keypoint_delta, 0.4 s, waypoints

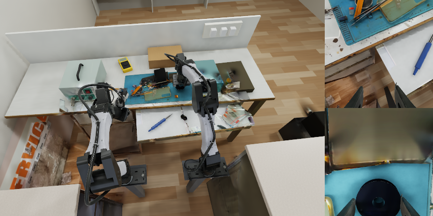R 94 829 718, -1 95 32, 100 0 6, 58. L -215 747 468, 22 82 53, 93 -1 -37, 41. Camera 910, -2 84 55, 100 2 0

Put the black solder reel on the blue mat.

R500496500481500499519500501 L500500500504500499496500502
